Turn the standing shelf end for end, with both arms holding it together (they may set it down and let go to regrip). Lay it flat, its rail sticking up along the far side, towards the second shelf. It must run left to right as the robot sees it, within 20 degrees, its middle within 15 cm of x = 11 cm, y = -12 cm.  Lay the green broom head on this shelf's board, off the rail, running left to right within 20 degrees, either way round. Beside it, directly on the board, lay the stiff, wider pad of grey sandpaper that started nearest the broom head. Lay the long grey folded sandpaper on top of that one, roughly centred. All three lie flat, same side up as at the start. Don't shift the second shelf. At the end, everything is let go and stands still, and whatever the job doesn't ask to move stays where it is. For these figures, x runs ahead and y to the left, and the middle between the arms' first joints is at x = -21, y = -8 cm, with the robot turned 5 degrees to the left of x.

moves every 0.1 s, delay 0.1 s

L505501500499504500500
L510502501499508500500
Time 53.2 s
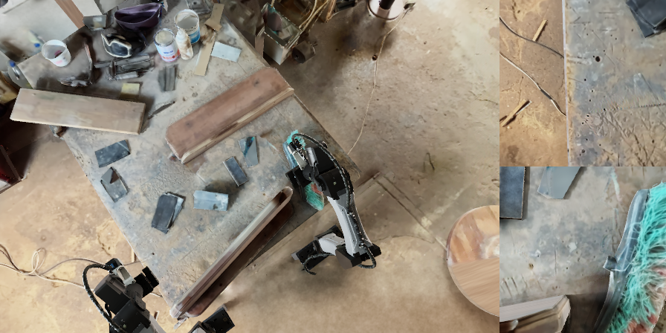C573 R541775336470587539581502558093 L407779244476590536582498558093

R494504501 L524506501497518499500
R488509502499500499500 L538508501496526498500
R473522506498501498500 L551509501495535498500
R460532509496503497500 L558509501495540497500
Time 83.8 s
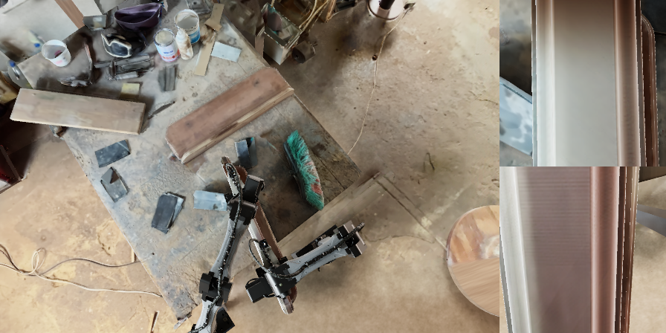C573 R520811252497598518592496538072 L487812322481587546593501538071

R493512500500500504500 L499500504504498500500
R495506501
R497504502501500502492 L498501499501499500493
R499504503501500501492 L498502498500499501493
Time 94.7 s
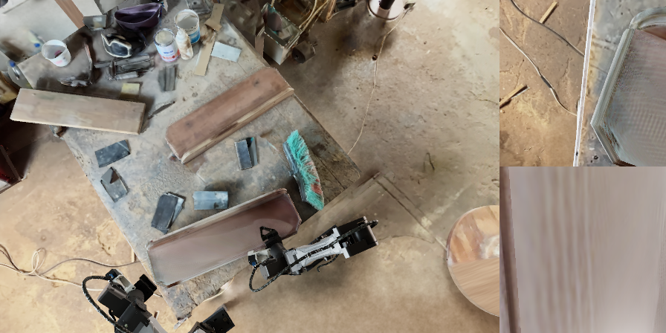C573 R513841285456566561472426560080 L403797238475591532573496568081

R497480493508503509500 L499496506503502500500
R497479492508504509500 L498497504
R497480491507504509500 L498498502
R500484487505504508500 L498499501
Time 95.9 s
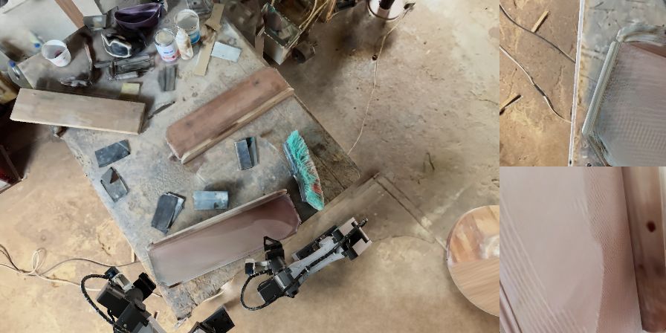C573 R515820275470571564495432573079 L402796240476590536575494566081

R554487543480539497500
R551493540479538501505
R547495538478537503500
R544498535479535507500
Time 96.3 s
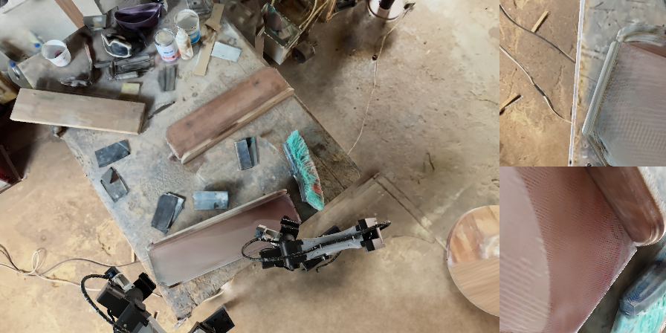C573 R531814292496582556532447579085 L402796240476590536575494566081

R540500533480533508500
R535502532481530511500
R530504533482529514500
R524504535484527518506
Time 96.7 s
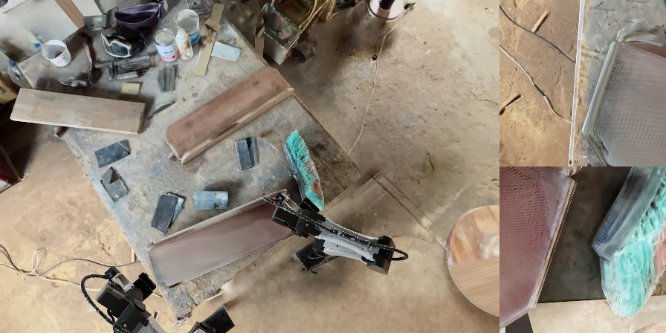C573 R547813305510590541567463565085 L402796240476590536575494566081

R519503538487526521506
R514502540490523522500
R510502541493522522500
R503501534496515519500
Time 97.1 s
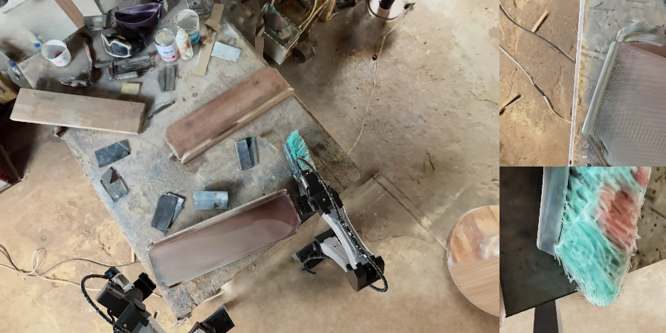C573 R562815315510597523593483534091 L402796240476590536575494566081

R498500528498510516500
R492496518502503512500
R489495513503500508500
R489497509502499506500
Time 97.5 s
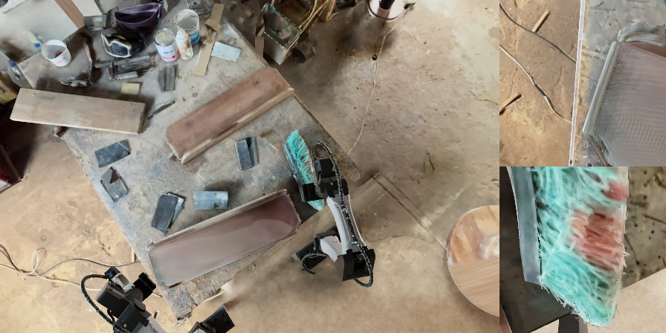C573 R566817323501599515598496517091 L402796240476590536575494566081

R491497508502499505500
R492497508502499504500
R492497508502499504500
R494497507502499503500
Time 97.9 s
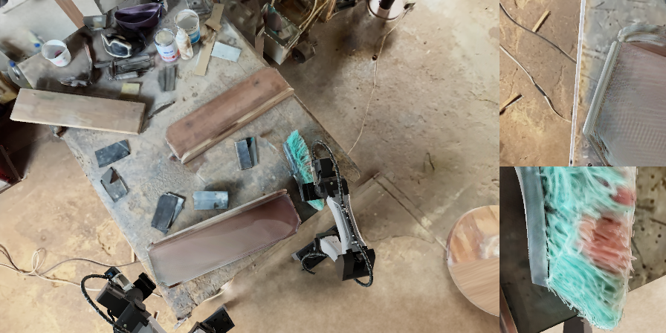C573 R565817324499599516598498517091 L402796240476590536575494566081

R495498504
R497499502
hold
hold
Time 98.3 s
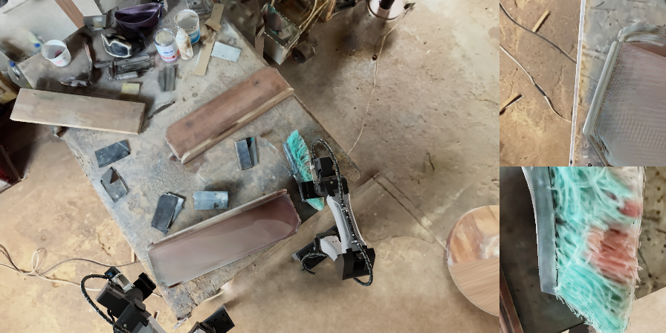C573 R564816325497598517598500518091 L402796240476590536575494566081

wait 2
R501508502
R501516503
R500535507500501500500
R500552509
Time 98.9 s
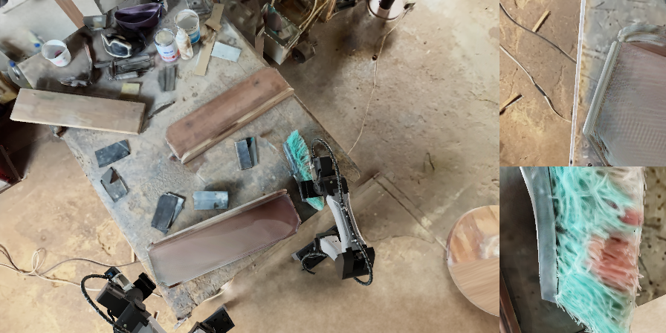C573 R563818326496598518598500518091 L402796240476590536575494566081

R500559512500501500500
R499557516503501500500
R499546517505501501500
R499537516506501501500
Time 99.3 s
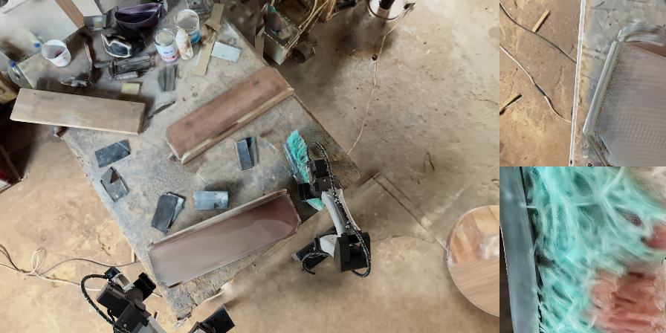C573 R563836328497599514598500518091 L402796240476590536575494566081

R500528513505501501500
R500525509504501500500
R499523503
R500518500
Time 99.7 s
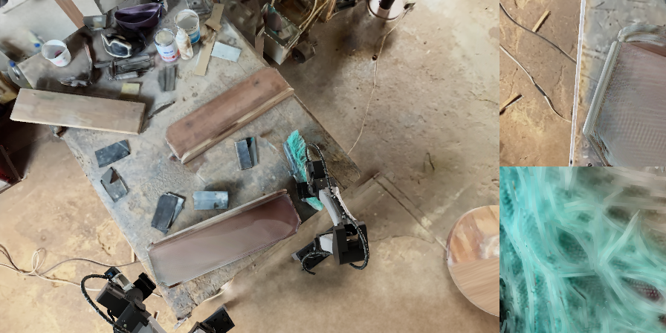C573 R563845331497598518599500517091 L402796240476590536575494566081

R500511499
R501507497
R501506495
R501507494
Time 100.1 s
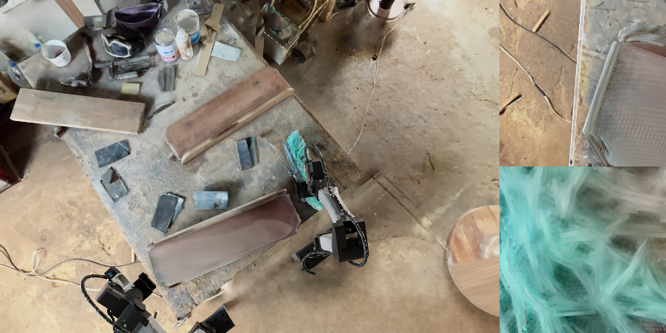C573 R563847333497598520599500517091 L402796240476590536575494566081

R501507494498500500473
R501507494498500500473
R501503494498500500477
R501499494498500500477
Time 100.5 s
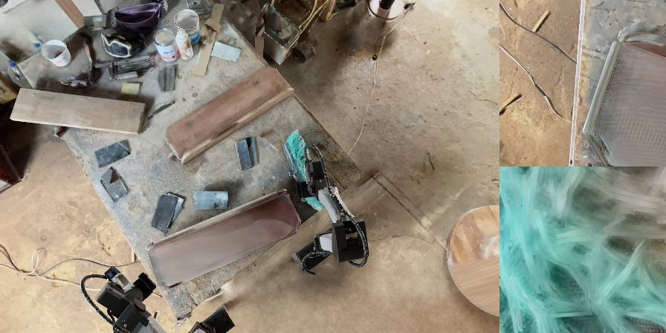C573 R563847333497598520599500517088 L402796240476590536575494566081

R501488493498500500477
R501476493
R501456491
R501439492
R501428495503501501490
R501426494503501501490
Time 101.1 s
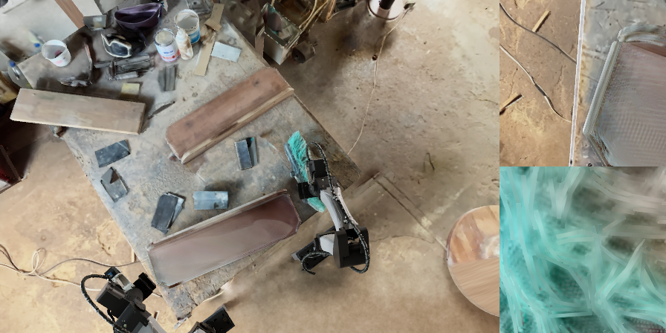C573 R563836330497599517599500517088 L402796240476590536575494566081

R501442490
R502458487
R502476488
R501484493
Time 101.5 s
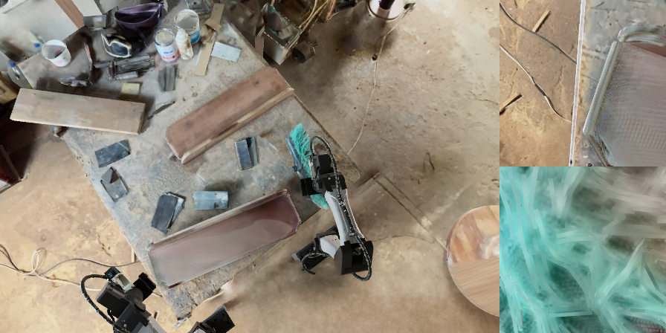C573 R564821329497598518599500517088 L402796240476590536575494566081

R500487499503500501490
R499486504505500501490
R499486506507500501490
R499486507507500501490
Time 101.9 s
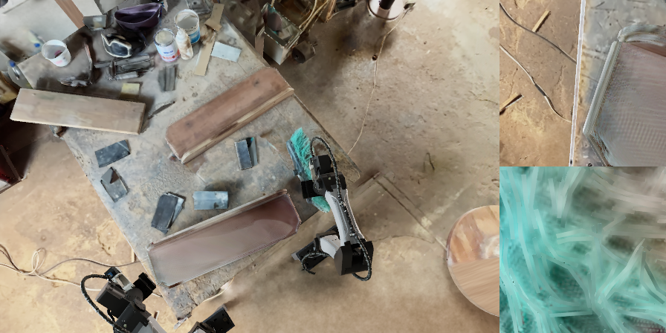C573 R564820326498599513599500517088 L402796240476590536575494566081

R499487507506500501490
R499491506504500501490
R499497503
hold
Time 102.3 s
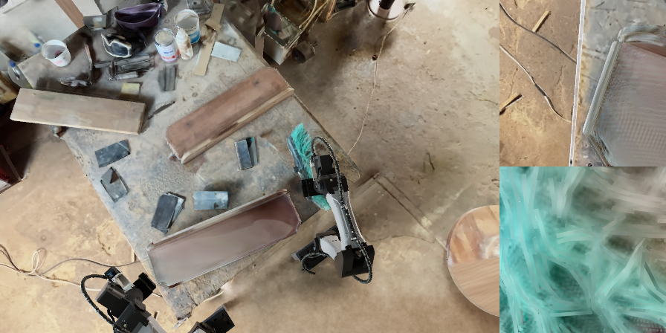C573 R564817328497598518599500517088 L402796240476590536575494566081

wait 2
R493501496500497500490
R487501492500493500490
R471500483500484500490
R457501474499476500490
R447503465498469499490
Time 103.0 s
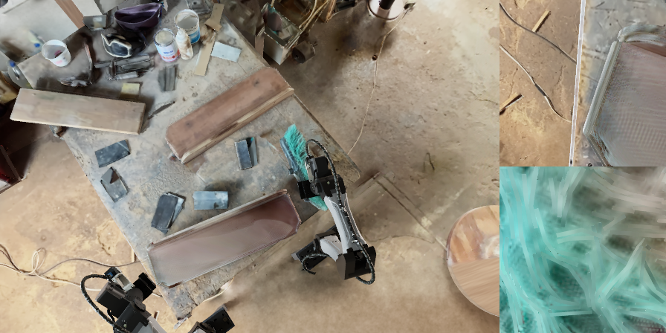C573 R558815326494598520596500528088 L402796240476590536575494566081

R445505460497468499490
R445506459497467498490
R445506460497468498490
R444506462498468498490
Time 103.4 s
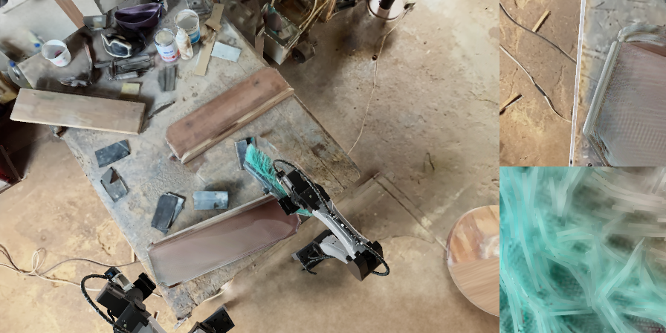C573 R537814314486598516577501564088 L402796240476590536575494566081

R442505466499468498490
R438501469500468500490
R435499471501467501490
R434500470501466502490
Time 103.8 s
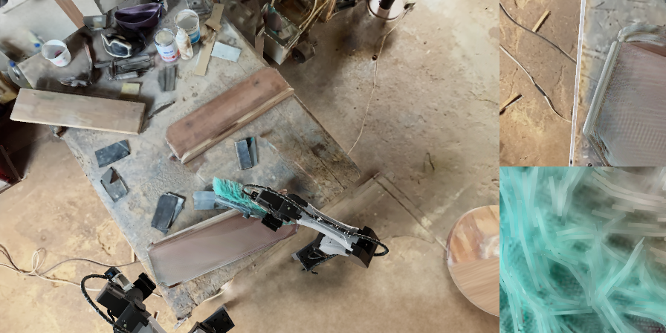C573 R519816302484598508547501588088 L402796240476590536575494566081

R434502469501464502490
R434503467500463501490
R434503466500462501490
R434505465500462501490
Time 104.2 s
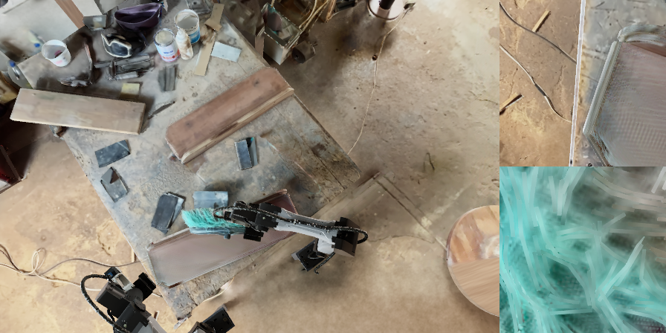C573 R498816291482598501512501599088 L402796240476590536575494566081

R436508463500461501490
R449523469499467501490
R462538475499473500490
R482550485499483498490
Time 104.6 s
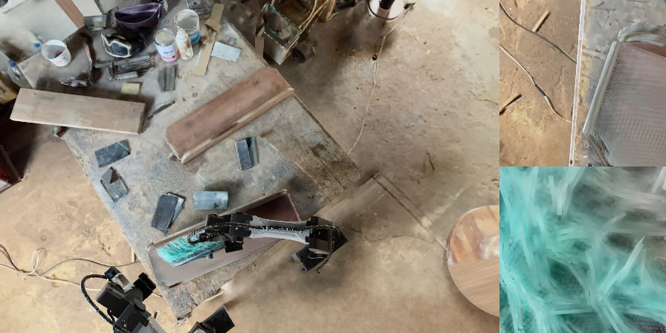C573 R478817282480598496479500598088 L402796240476590536575494566081

R491555492499490499490
R498547494499495499490
R498536495498496500490
R494524495498497501490
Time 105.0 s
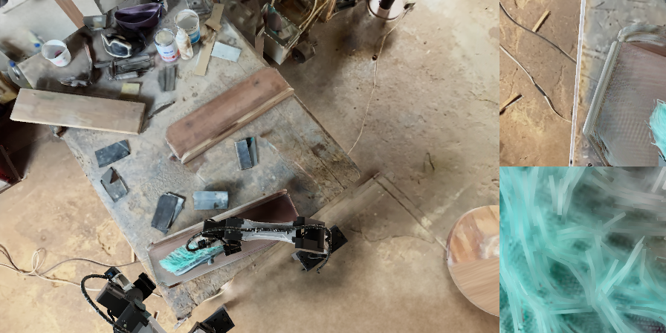C573 R475832280484598494467500594088 L402796240476590536575494566081

R495521495498498501490
R498518495
R502516494498498498490
R503514494498498497490
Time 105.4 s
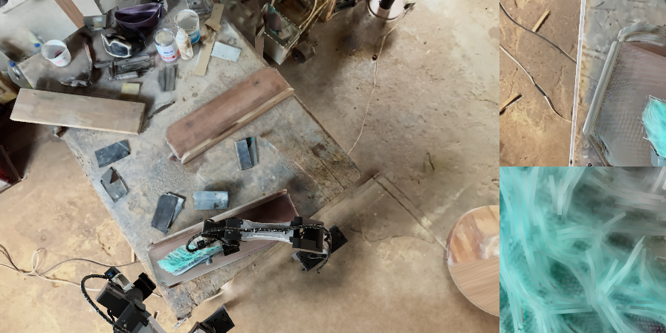C573 R473835280480598494466499594088 L402796240476590536575494566081

R504513494498498497490
R504514494498498497514
R504514494498498497506
R504512494498498497505
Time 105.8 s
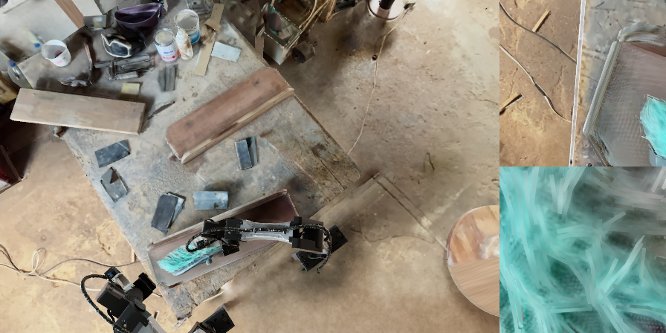C573 R473835280479598494466499594090 L402796240476590536575494566082

R507512496499499495500
R510501498499500494500
R510489499500500495500
R509460503500502497500
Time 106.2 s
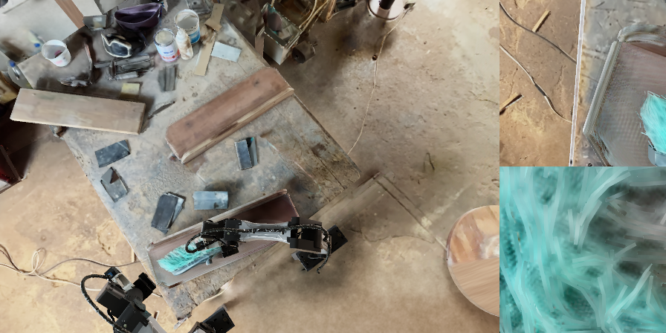C573 R472837279480598492465500594093 L402796240476590536575494566082

R507435507500504498500
R513434529500517501500
R523446551500529502500
R536469569500540501500
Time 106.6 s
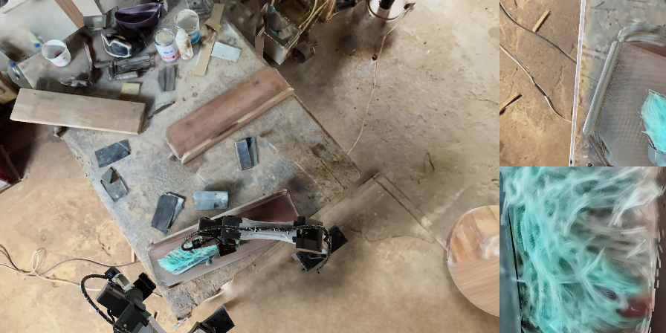C573 R471823282478597493470500595093 L402796240476590536575494566082

R536481577501545501500
R534490575502546502500
R529491574503546504500
R526491576504547506500
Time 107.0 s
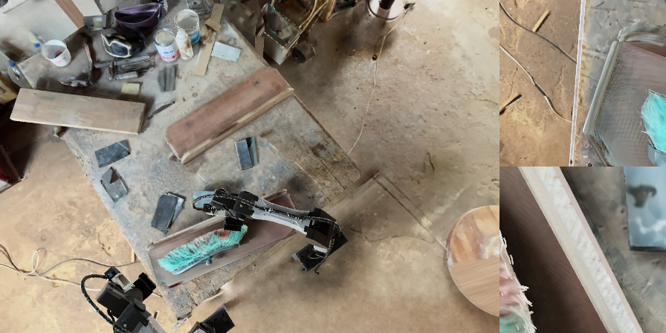C573 R482819304477597501512502599093 L402796240476590536575494566082

R524489578506548507500
R524490579507548506500
R525492579508548506500
R525495580508548505500
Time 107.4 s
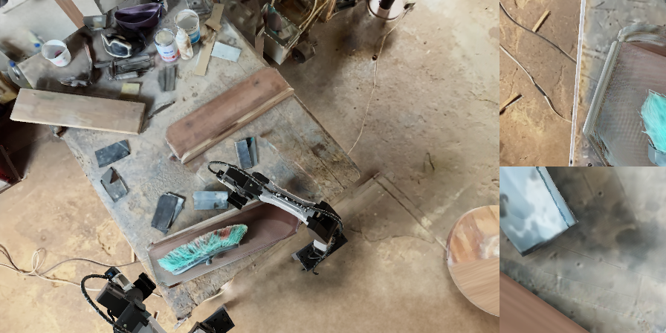C573 R490820327476596514555502583093 L402796240476590536575494566082

R523497582508549504500
R521497580509547504500
R522496576509545503500
R519494560508536502500
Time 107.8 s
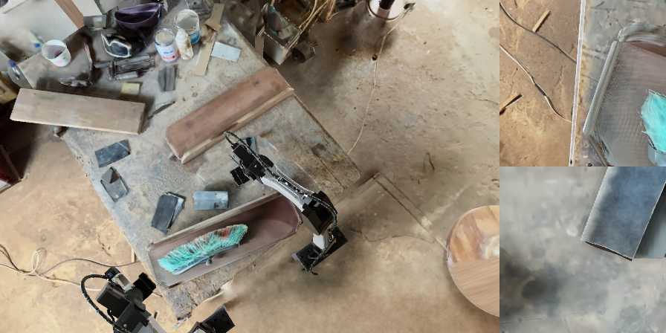C573 R496822349483595527586501551093 L402796240476590536575494566082

R516492547507529502500
R512491528506519501500
R510491517505512500500
R508491512505508499500
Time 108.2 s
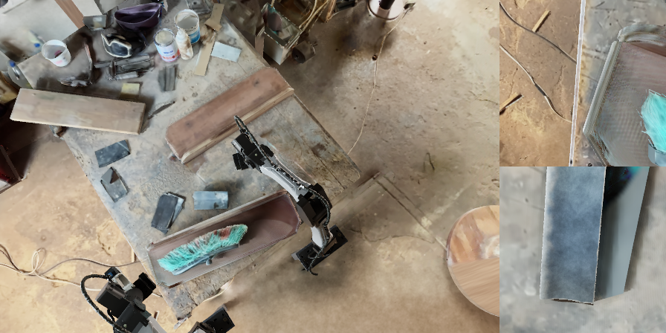C573 R499823361488594533596502530093 L402796240476590536575494566082

R508491511505507499500
R507491511505506499500
R507491511504505499500
R506491510504504499500
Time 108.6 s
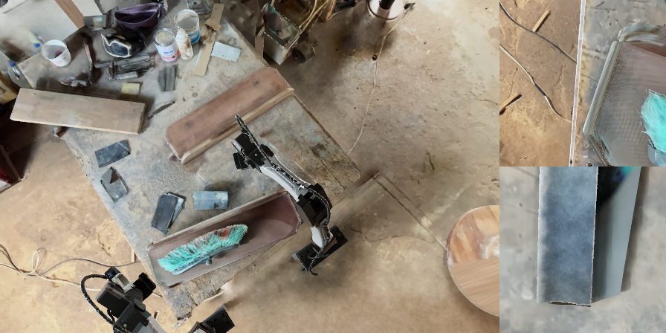C573 R500822361490593535597501526093 L402796240476590536575494566082

R505494507503503499500
R504498503
hold
hold
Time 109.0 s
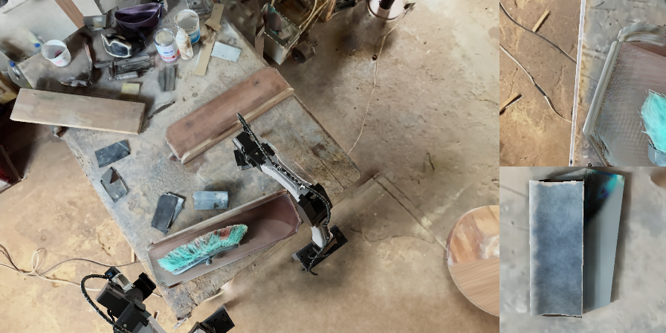C573 R501820364491592538597500523093 L402796240476590536575494566082

hold
hold
hold
hold
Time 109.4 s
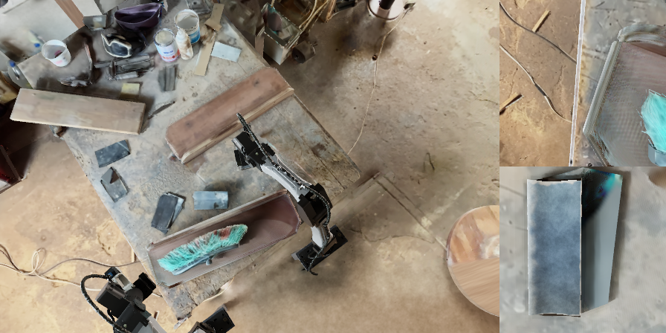C573 R501820364492592538597499522093 L402796240476590536575494566082

hold
R498509502498500499500
R496517506496500497500
R493535513492501494500
R492550517489502491500
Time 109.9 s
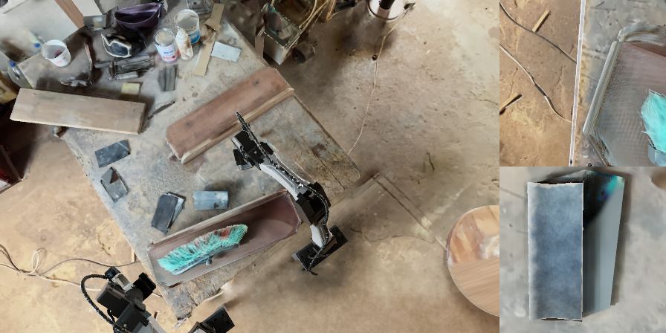C573 R500822365493593537597498522093 L402796240476590536575494566082

R493558517488502489500
R495558513488502489500
R499545507491501493500
R501533504495501496500
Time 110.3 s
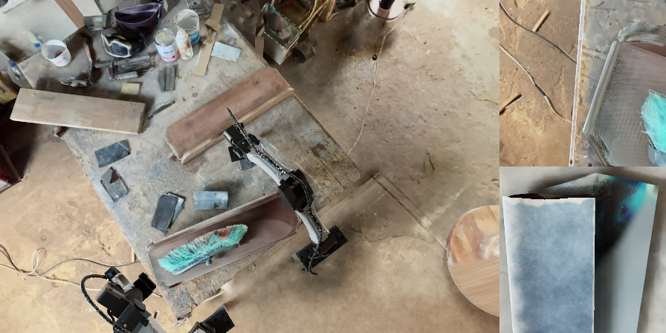C573 R496838372502596528597492521093 L402796240476590536575494566082

R505521501498500498500
R504515501
R506514500
R510513499498499500500
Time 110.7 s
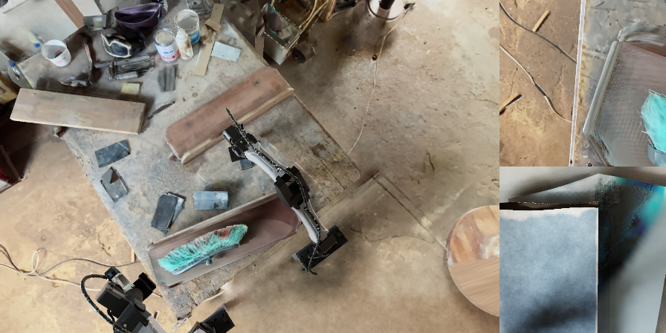C573 R497846374505597525597490520093 L402796240476590536575494566082

R509512500498499503500
R506511500498499506500
R503509499498499509500
R503512497498498509500
